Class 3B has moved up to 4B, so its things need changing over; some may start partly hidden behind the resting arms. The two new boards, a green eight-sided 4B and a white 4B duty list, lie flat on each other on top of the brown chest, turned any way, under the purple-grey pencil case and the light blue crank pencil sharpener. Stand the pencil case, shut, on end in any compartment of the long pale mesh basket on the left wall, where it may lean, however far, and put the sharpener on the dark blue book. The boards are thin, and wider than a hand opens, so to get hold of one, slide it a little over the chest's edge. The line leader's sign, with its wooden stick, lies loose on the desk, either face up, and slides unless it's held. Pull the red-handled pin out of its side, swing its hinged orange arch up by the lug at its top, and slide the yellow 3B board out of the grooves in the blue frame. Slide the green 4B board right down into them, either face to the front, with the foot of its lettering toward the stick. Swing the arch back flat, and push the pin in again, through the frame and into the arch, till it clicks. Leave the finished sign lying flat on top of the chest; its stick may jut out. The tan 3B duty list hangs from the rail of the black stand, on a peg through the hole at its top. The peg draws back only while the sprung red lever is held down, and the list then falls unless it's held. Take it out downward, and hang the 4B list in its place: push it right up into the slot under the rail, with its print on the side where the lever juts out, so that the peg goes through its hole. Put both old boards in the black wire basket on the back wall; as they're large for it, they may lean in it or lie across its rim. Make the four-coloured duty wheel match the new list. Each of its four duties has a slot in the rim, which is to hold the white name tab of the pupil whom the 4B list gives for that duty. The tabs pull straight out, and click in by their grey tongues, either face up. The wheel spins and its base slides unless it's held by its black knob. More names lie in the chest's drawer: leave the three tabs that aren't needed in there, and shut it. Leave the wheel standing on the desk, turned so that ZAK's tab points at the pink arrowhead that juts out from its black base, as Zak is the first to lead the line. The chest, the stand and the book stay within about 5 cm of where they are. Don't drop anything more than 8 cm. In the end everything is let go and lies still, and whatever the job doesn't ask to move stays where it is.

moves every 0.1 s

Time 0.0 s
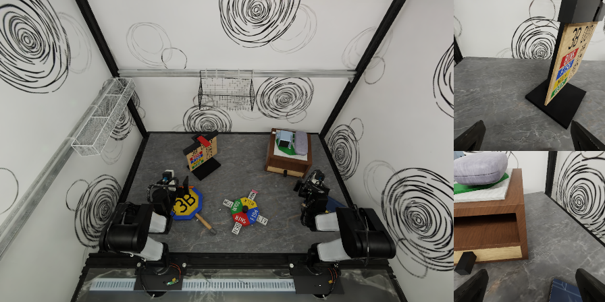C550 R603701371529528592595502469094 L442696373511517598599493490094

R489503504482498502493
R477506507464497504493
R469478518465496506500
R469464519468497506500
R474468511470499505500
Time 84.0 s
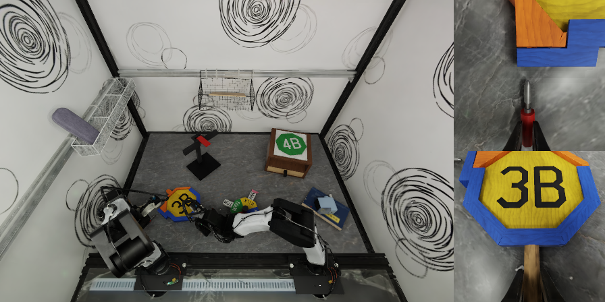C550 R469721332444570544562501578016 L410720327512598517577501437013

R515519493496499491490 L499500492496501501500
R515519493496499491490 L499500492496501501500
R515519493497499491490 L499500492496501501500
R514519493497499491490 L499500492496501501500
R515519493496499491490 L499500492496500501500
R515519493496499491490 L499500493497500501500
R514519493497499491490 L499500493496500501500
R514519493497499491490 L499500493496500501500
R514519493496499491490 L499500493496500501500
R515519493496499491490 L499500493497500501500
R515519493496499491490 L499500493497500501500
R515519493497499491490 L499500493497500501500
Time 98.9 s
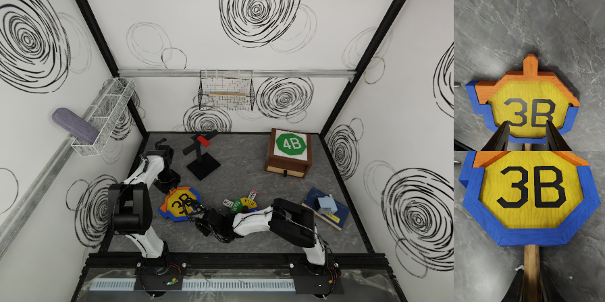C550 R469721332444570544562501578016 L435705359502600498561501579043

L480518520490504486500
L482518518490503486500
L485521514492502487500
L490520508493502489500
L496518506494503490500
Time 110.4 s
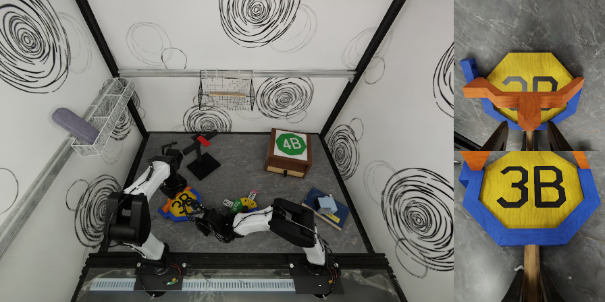C550 R470721332444570544562501578016 L444702351500600500563500577044

L493461506504500504500
L484442515510505504500
L474433522517510505500
R498489501500501501490 L468430523521516505500
R497478502501501503490 L464430523523519506500
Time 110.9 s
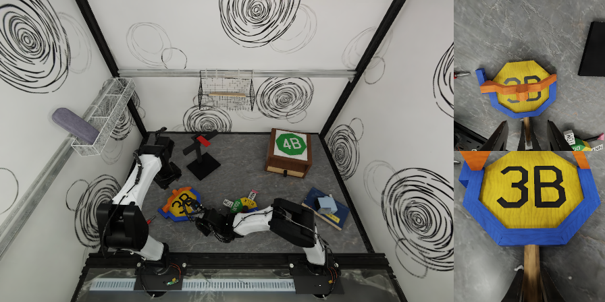C550 R470721332444570544562501578016 L439682357501599515569489571044

R495467503502501504490 L475428524527525503500
R493457504502501506490 L487427524529529500500
R491448506503501508490 L507432523530534495500
R488440509504502510490 L522438522530536491500
R495427513508496510490 L536448519529538488500
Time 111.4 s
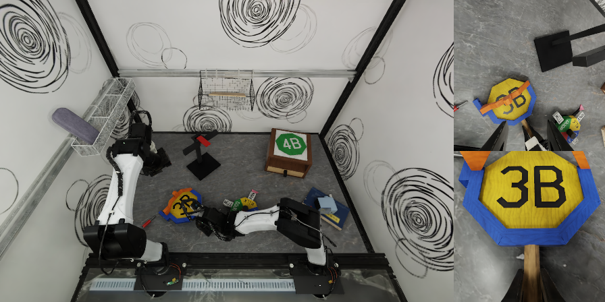C550 R472717330447574541560499580016 L439660363519590540586465538044

R502416517511491510490 L543453519529538486500
R517412523512485511490 L549456517529537485500
R530418525513480510490 L553457516531536483500
R542435526512478510490 L556462513532536483500
R546449524512476510490 L559469509532536482500
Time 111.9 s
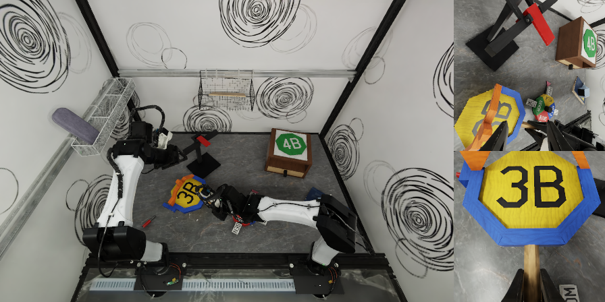C550 R486695339437569535544494590016 L458652365557570542580440491044

R544456526513475516490 L559486498531534484500
R540455528516475521490 L558498491531532486500
R535451533522474528490 L539494494527522491500
R531444536528473533490 L520482505523513494500
R529441541536473535490 L505474515520505496500
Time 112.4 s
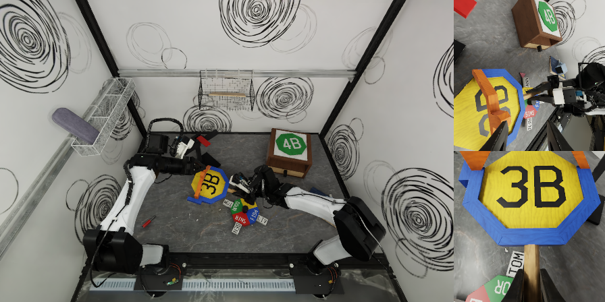C550 R511693354421555526526492596016 L476656359579554530561433458044

R531441544542473534490 L500478514516502498500
R520446545546472529490 L498482512514500499500
R512457544546472524490 L497484511512500500500
R500461546545473519490 L497485511512500500500
R492457551546475517490 L497485510511500500500
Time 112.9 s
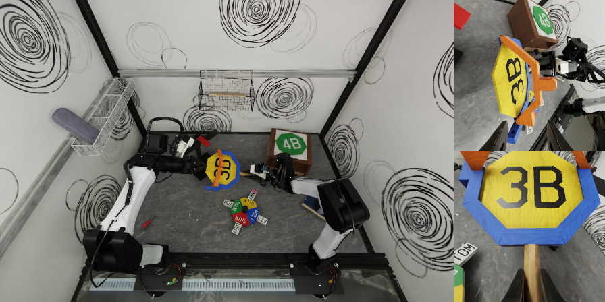C550 R521688375405524519509462592016 L476655360580552531560434455044

R491455534538481513490 L497486510511499500500
R495461516528487509490 L497486510511499500500
R497470499517492506490 L497486510511499500500
R497476498512494505490 L497486509510499500500
R497478501509496505490 L497487509510499500500
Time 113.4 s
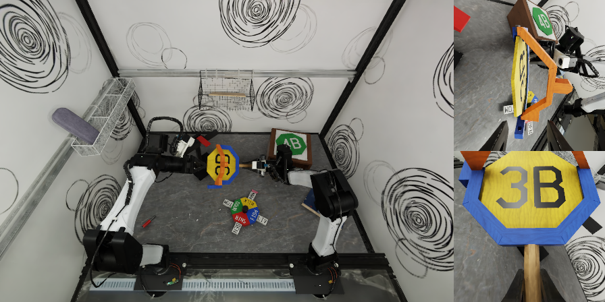C550 R520683381402514512502444583016 L477655360580551531560434454044

R498479502508497504490 L496487509510499500500
R498480503507498504490 L496487509510499500500
R498481503507499503490 L497487509509499500500
R498482504507499503490 L497487509510499500500
R498482504506499503490 L496487509510499500500
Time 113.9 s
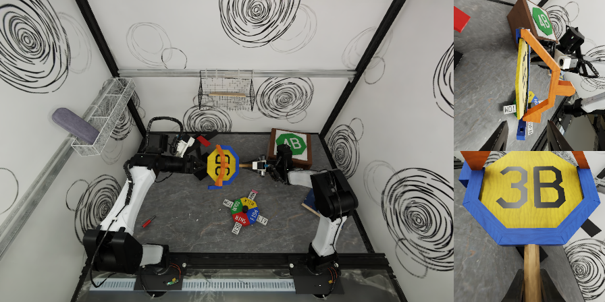C550 R519682380401513511501442582016 L477655360580551531560434454044

R498482504506499503490 L497487509510499500500
R498482504506499503490 L497487509509499500500
R498482504506499503490 L497487509509499500500
R498482504506499503490 L497487509509499500500
R498482504506499503490 L496487509509499500500
R498483503505499503490 L496487509509499500500
R499486502504499503490 L497487508509499500500
R500491501 L497488507509500500500
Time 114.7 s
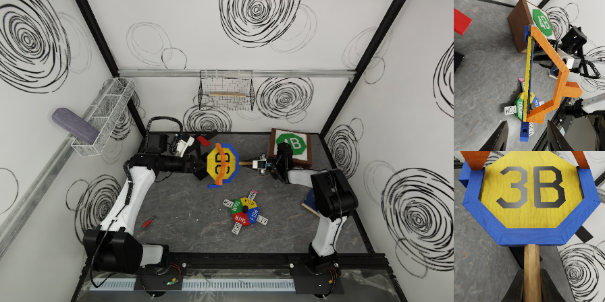C550 R519679381401511511502438578016 L476654361580551532560435454044

R500494501 L498488507508500500500
R500496501 L498488506508500500500
R500497501 L497488506508500501500
R500497501 L497488507508499501500
R500497501 L497488507508499500500
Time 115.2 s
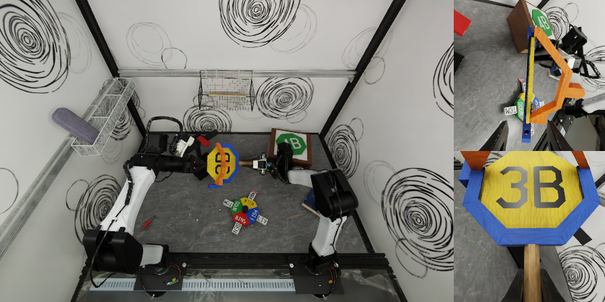C550 R519678381401510510502437578016 L476654361580550532560435453044

R500498501 L497488506508499500500
R500498501 L497488506508499500500
R500498501 L506492511509499499500
R500498501 L513497515509500499500
R500498501 L512498515509499499500
R500498501 L512499516507499499500
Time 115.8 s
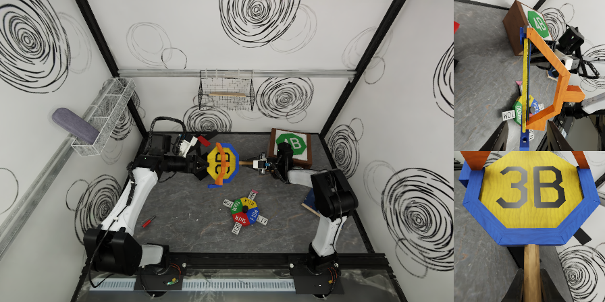C550 R519678381401510510502438578016 L480655361582548532557435450044

R500498501 L510501518507497500500
R500498501 L510502517506497500500
L507503516505497501500
L505502517504496501500
L504502517504496501500
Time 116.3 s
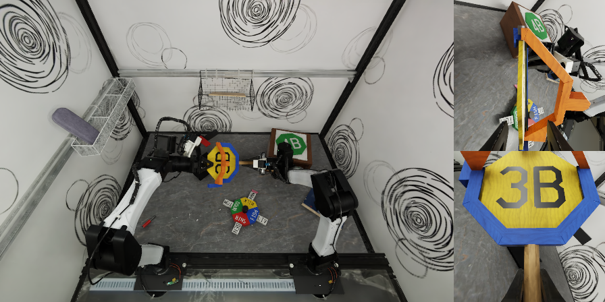C550 R519678381401510510502438579016 L484656363583546532556435448044

L505504515504496502500
L505505515503496502500
L505504515503496502500
L504503515504497501500
L501502514504497501500
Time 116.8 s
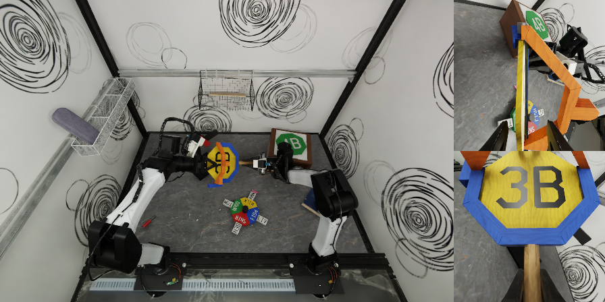C550 R519678381401509510502438579016 L486658364582547532557435449044

L500500513504497501500
L499499512504497501500
L499499512504497501500
L499499511504497501500
L499499511504497502500
L499499511504497502500
L499499511504497502500
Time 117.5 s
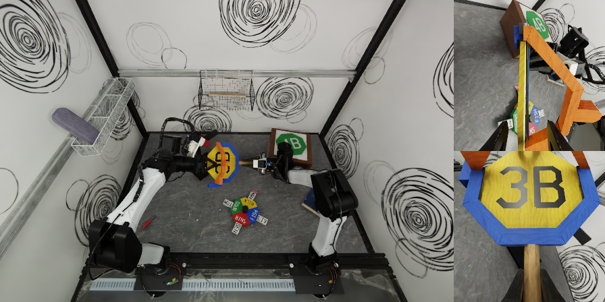C550 R519678381401509510502438579016 L486658364582547532557435449044

L499499511504497501500
L499499511504497501500
L499498510504497501500
L499499508503498501500
L499499507503498501500
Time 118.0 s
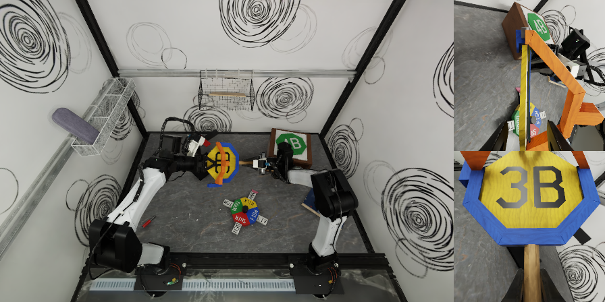C550 R519678381401510510502438579016 L486658365581547534558436449044

L499499507503498501500
L499499507503498501500
L499499507503498501500
L499499507503498501500
L499498507503499500500
L499498506503499500500
L500498506503499500500
L500498506503499500500
L500498506503499500500
L500499506503499500500
L499499506503499500500
L499499506
L499500505
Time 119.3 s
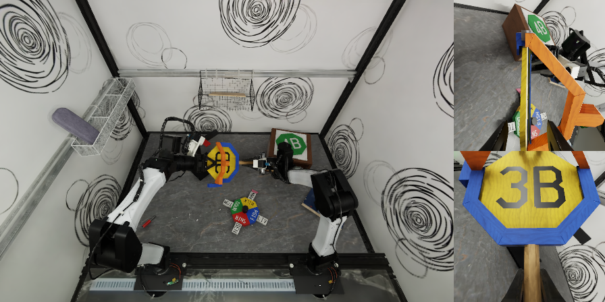C550 R519678381401510510502438579016 L486658366581547534558437449044

L499500505
L499500505501499501460
L499500504501499501460
L499499504501499501477
L500498503
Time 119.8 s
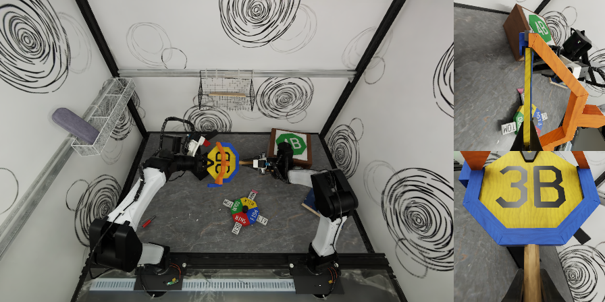C550 R519678381401510511502438579016 L486658366581547535559437449004

L500498503
L500498503
L500498503
L500498503
L500498503
L500498503
L500498503
L500498503
L492495497
L483492492500500500497
L477488487
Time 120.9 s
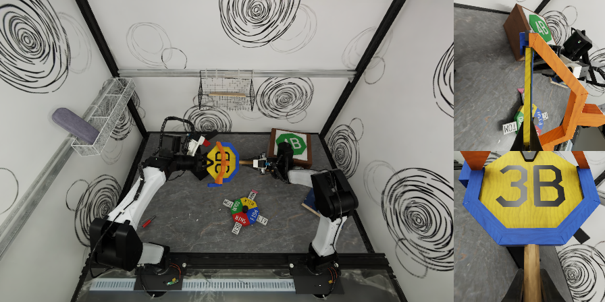C550 R519678382401510511503438578016 L485658366581547534558437449004

L472484484
L470483482
L471482481499500501497
L466481474498501501497
L460479467498503502497
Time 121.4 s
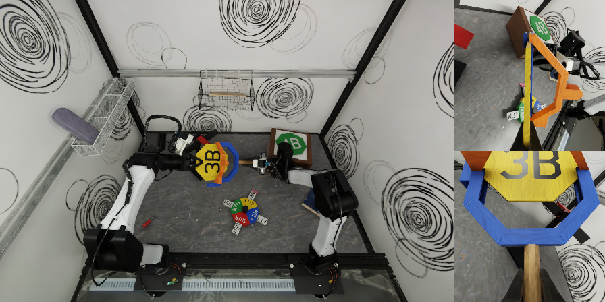C550 R519678382401510511503438578016 L474652362581548534559437450004

L453470474504501503497
L453462483510500505497
L463460497519501512497
R501503500 L472463508525501520497
R488517489489507491490 L478462515529501525497
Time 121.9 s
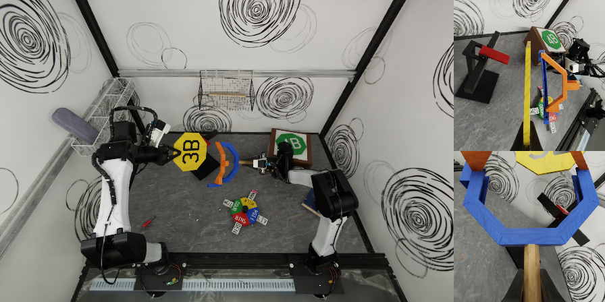C550 R519677381401509511502438578016 L456636363570551549571459442004

R476530478478513483490 L478459521532499528497
R465539466471518477490 L481454525534499530497
R460548459466520474490 L485452526536499531497
R464556463463525473490 L493447528537500532497
R470560469461529472490 L498444529538499532497
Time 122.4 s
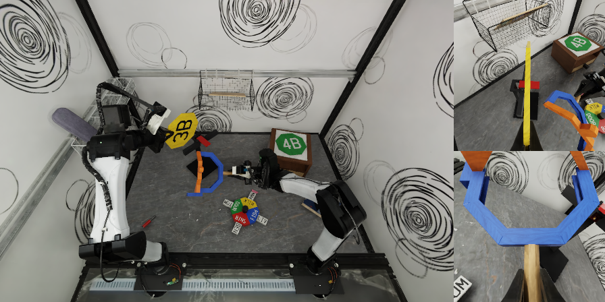C550 R501682366407533517502459591016 L452618372553547571575513435004

R471556471463533474490 L508441533539500532497
R469547472467536476490 L514440535540500532497
R468537473472539481490 L523444541540499532497
R467533474476542485490 L529447545540498532497
R471542473478543489490 L534455548537496531497
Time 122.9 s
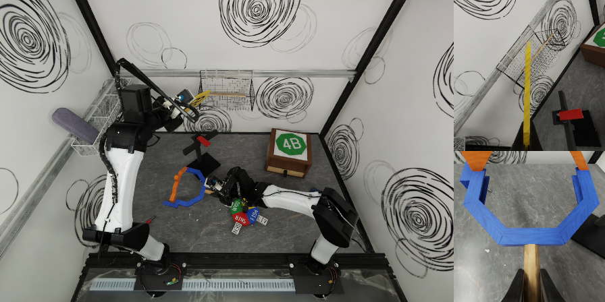C550 R482691347424560527526489596016 L465601386544530585555566448004

R474553471480543491490 L536460551535493530497
R477560469484538491490 L535471553532490528497
R476558467489533492490 L533478553530487527497
R485550483494525494490 L528488554527483527497
R494543498498520497490 L525493555526480526497
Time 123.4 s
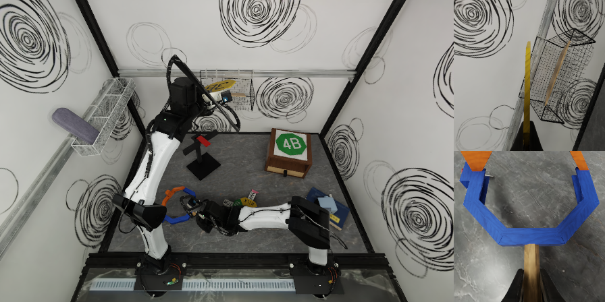C550 R469709328439572534551503586016 L487600407532517593526593474004

R504539510500515498490 L524502553523480524497
R506536517503513498490 L524509551520481521497
R505535513503509498490 L514511542517483516497
R507536511503507497490 L504509532514485512497
R509531509503506497490 L494502520512489507497
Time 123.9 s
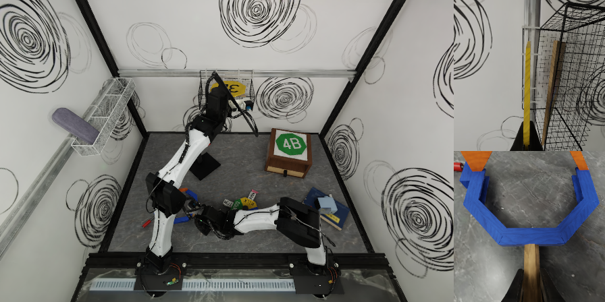C550 R468716330442572537557504582016 L499614425514510598501599489004

R509526508503506497490 L491499514510492503497
R509521508503506497490 L492503511508494500497
R509519508503505497490 L494508511506496499497
R510520508503505496490 L495514511505497499497
R510521507502505495490 L495514511504498498497
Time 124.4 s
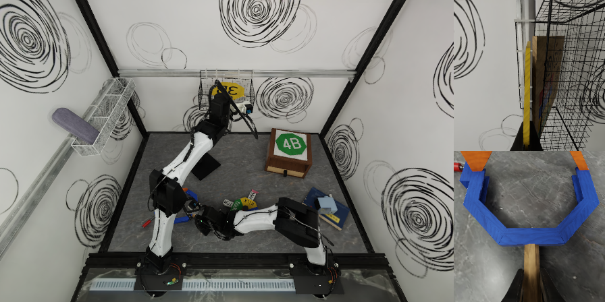C550 R468717330441571538558505581016 L499620428510506599498600494004

R511521507502505495490 L494507508504498498497
R510521507502505495490 L492504506503498499497
R510521507502505495490 L492503505
R511521507502505495490 L492503504
R511521507502505495490 L492503504
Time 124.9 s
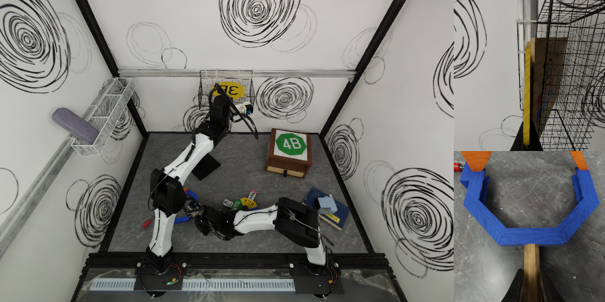C550 R468717330441571538558505581016 L500620429510503599499600497004

R511521507502505495490 L492503504
R510521507502505495490 L492503504
R510521507502505495490 L492503504
R510520506502504495490 L492503504
R509516506502504496490 L493503503
R508515505502504497490 L494503502
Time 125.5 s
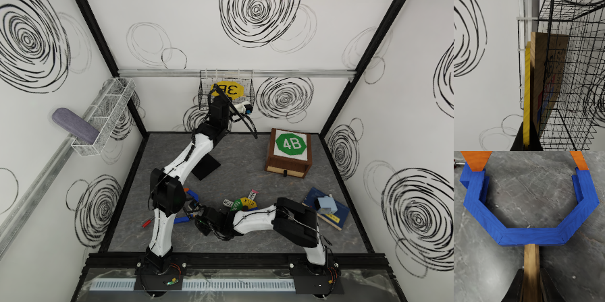C550 R469718331442572539559504581016 L499620430509502600500600498004

R508515505502504497490 L496503501
R508515505502503497490 L497502500
R508515505502503497490 L497503500
R508514505502503497490 L497503500
R508514505502503497490 L497502500
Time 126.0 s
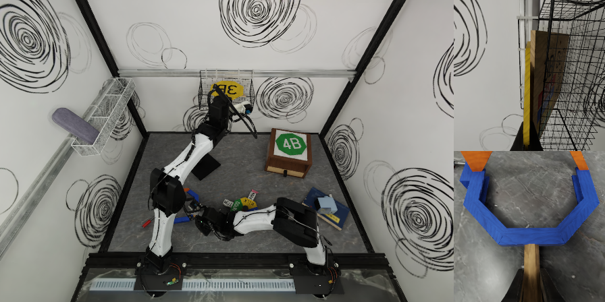C550 R469718331442572539559504580016 L498620430509502600500600498004

R507514505502503497490 L497503500
R507514505502503496490 L497503500
R507514505502503496490 L497503500
R507514505502503496490 L497503500
R507514505502503496490 L497503500
R507514505502503496490 L497503500
R507513504501503497490 L497502500
R507511502500502497490 L497502500
R507510500499501497490 L498502500
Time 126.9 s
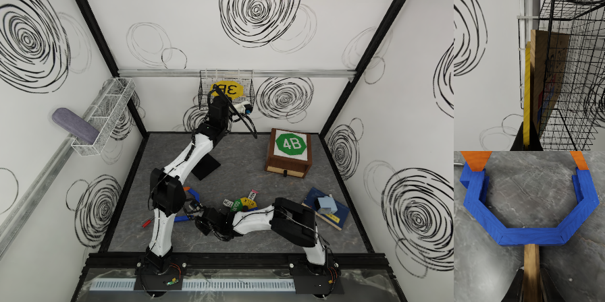C550 R469719332443571542561502579016 L498620430509501600500600499004

R507509499499501497490 L498502500
R507509499499501497490 L498502500
R507503499499501497540 L498502500498499500540
R507496499499501497540 L498502500498499500540
R507497499499500497540 L499501499499500500534
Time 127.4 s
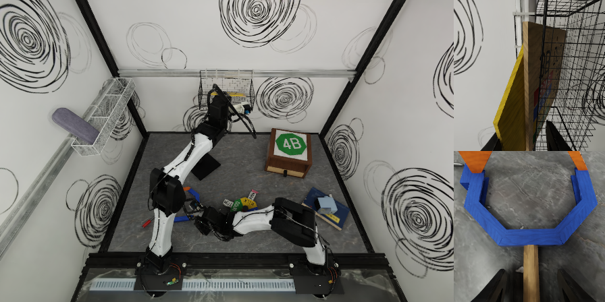C550 R469720332444571543561501579057 L497622430508503600499600497044

R506497498499500497537 L502498498500501499508
R512483495498500496531 L503497498
R517469491498500495514 L504494498
R517466491498500495500 L504493497
R517457493 L504492487502501498500
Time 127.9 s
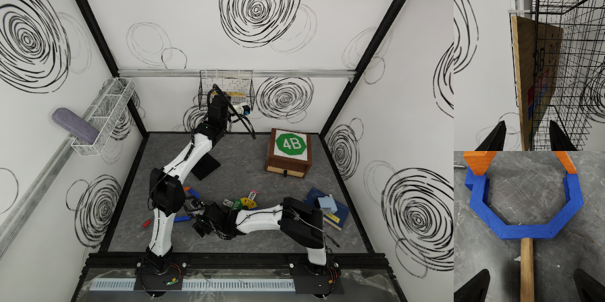C550 R472713332446572543562500579090 L497624431507505600498600495049

R518457496499501498500 L503492476502501498500
R519463496498501498500 L503488471503501497500
R525467505498504498500 L501473465507501495500
R532473514498506497500 L503463462510502493500
R539477522497508496500 L503465460510502493500
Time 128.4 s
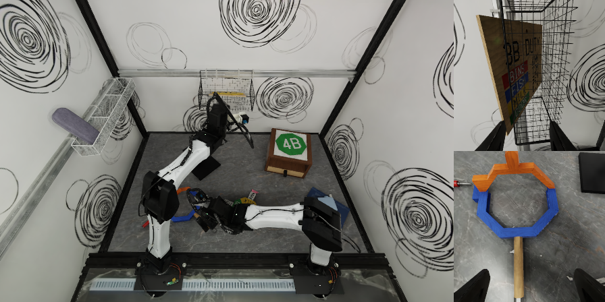C550 R479701334447572545565501576090 L495630422506510599495599490049

R531485515497506496500 L504468470509502493500
R533489513496505496500 L504476471508502494500
R536493512496505495500 L504484469507501495500
R542492516495506495500 L503492462505501496500
R534494511496505495500 L504484469506502495500
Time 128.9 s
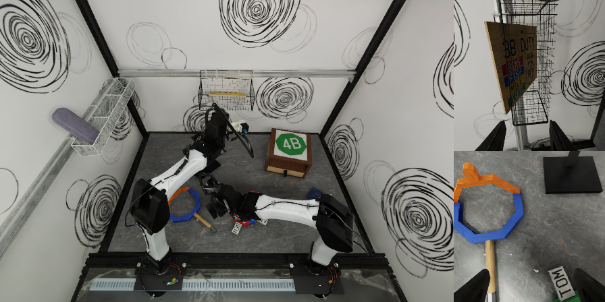C550 R490695345454573550574500567090 L494633412506511599494599490049

R533495510495504495500 L504475480508502494500
R535497510494504495500 L503470490508501493500
R540495514494506495500 L504475492507501494500
R533493510495504496500 L504478493506501495500
R531493508495504496500 L503478493506501495500
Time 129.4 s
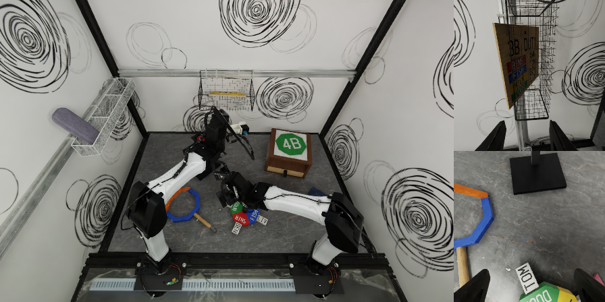C550 R502692354462575554581500558090 L494631410506509599495600492049

R531494509495504496500 L504478493506502495500
R535491514495505496500 L504478493506502495500
R528489511496504497500 L504479493506502495500
R526485511496504498500 L505479493506502495500
R525483513496504499500 L505479493505502495500
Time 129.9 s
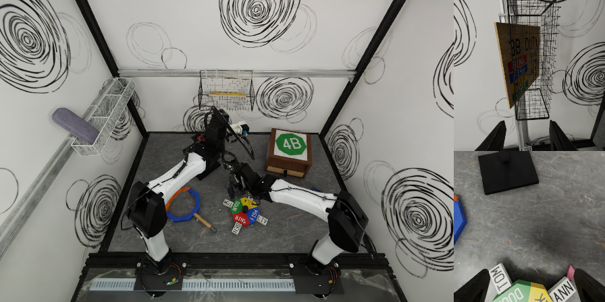C550 R512692362470578555587499549090 L494631410506508600496600492049

R530482517496506498500 L504479493505502495500
R525485512497504499500 L504480493505502495500
R524486511496503498500 L504480493505502496500
R526487512496504498500 L505480493505502496500
R529484518496505498500 L505480493505502496500
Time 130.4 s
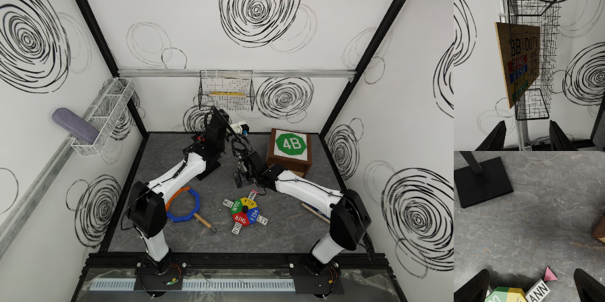C550 R523686372477579558593499538090 L494631410506508600496600492049

R523489512496504498500 L505480493505502496500
R522493511495504498500 L504480493505502496500
R523497512494504497500 L504480493505502496500
R527497519493506497500 L504480493505502496500
R522499514494504497500 L504480493505502496500
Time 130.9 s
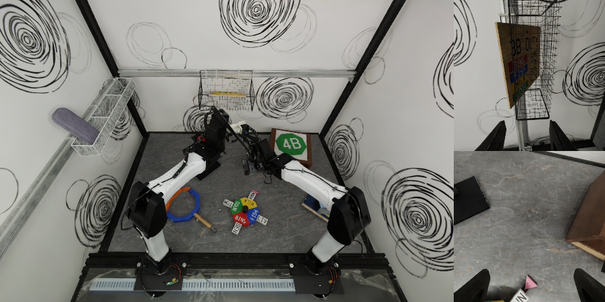C550 R534681383485578561597499525090 L494630410506508600496600493049

R522499513494503497500 L504480493505502496500
R523499513493503497500 L504481493505502496500
R526497519494505498500 L504481493505502496500
R521499513494504498500 L503483494504502496500
R521500511494503498500 L503487496503501497500
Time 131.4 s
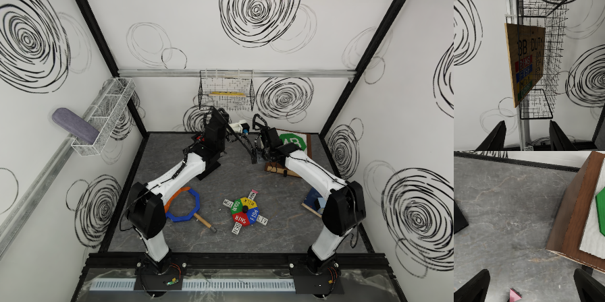C550 R544678393492579561599498515090 L494628409506506600498600495049

R521500513494504498500 L503489496503501498500
R526498520494505499500 L503490496503501498500
R522500514495504499500 L503490497502501498500
R522502513494504499500 L503490497502501498500
R521502513494503499500 L503491497502501498500
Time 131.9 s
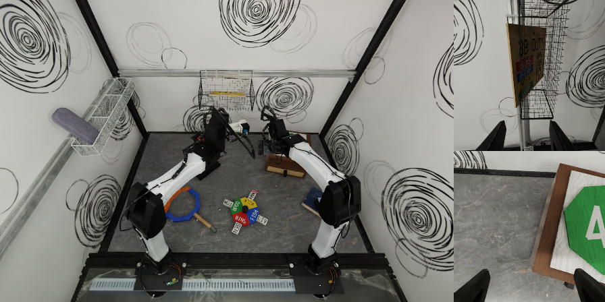C550 R553676403499579562600498505090 L494628409506505600498600495049

R525500520495504499500 L503491497502501498500
R521502513495503499500 L503491497502501498500
R522503512495503499500 L503490497502501498500
R521504513495503499500 L503491497502501498500
R526503520496505500500 L502491497502501498500
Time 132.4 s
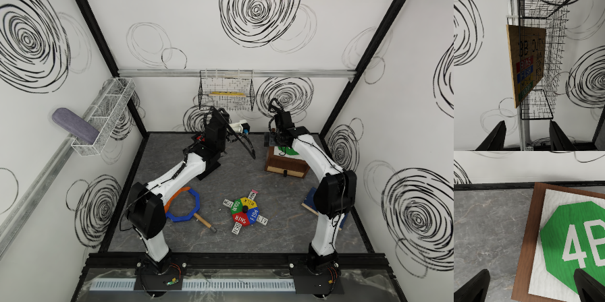C550 R563674413504578563600498495090 L495628409507505600498600495049

R520504513495503500500 L501491497502501498500
R523505513495503500500 L501491497502501498500
R522505514496503500500 L501491497502501498500
R526504520497504500500 L501491497
R520506513496503500500 L501491497
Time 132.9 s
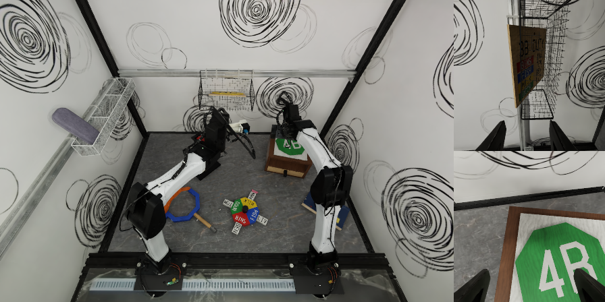C550 R574673424510576564599499486090 L495627408507505600498600495049

R521507513496503500500 L501492498
R522507514497503500500 L502493499
R526505521499504500500 L502496500
R521507513497503500500 L502497500
R520512512497503500500 L502497500
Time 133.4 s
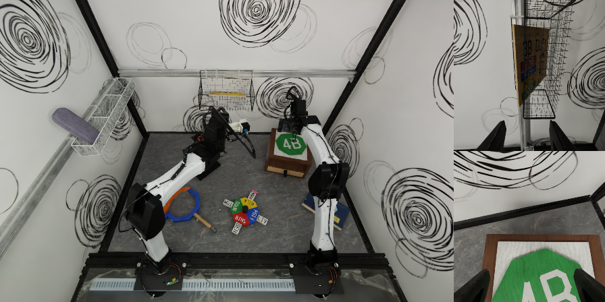C550 R585672433515574566597501478090 L495626408507504600499600496049

R516514510497502500500 L502497500
R516515512498502501500 L501497500
R513514508 L501497500
R508515505499501501500 L501497500
R502514503 L500497501
